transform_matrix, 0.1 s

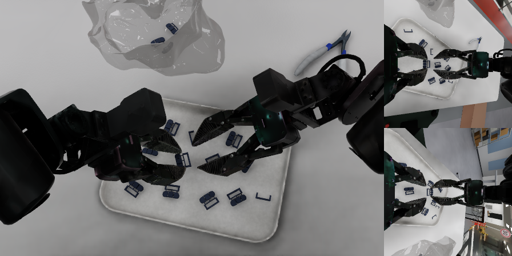R 427 45 48, -22 84 -50, 97 26 0, 37. L 418 83 50, 15 -55 -82, -97 -26 0, 27. Camera 152 -6 852, 37 8 -92, 3 -100 -7
right matrix: -0.133 0.966 -0.221 0.427 0.481 0.258 0.838 0.045 0.866 0.005 -0.499 0.048; gripper: 0.037
left matrix: 0.211 -0.966 0.147 0.418 -0.793 -0.258 -0.552 0.083 0.572 0.000 -0.820 0.050; gripper: 0.027

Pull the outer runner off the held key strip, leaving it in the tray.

right matrix: -0.130 0.967 -0.220 0.425 0.483 0.255 0.838 0.054 0.866 0.003 -0.500 0.045
left matrix: 0.212 -0.966 0.148 0.417 -0.792 -0.259 -0.552 0.083 0.572 0.000 -0.820 0.050; gripper: 0.017
